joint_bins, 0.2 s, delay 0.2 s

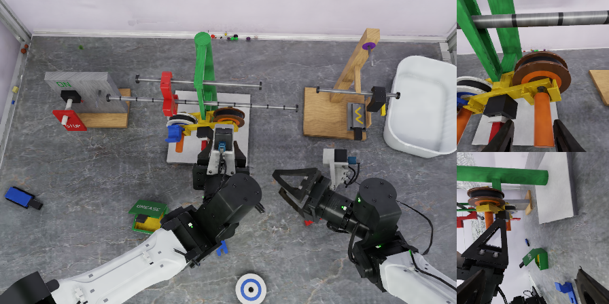R joints 15 90 26 41 -41 73, 323 -101 122, 49 82 -29, -12 -26 -96, 85. L joints -51 104 60 11 -45 -23, 388 22 150, 92 -1 -38, -2 -100 -3, 42. Camera 142 2 817, 33 1 -94, 3 -100 0

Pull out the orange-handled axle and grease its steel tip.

141 164 140 169 142 147 236 129 128 128 127 128 127 117
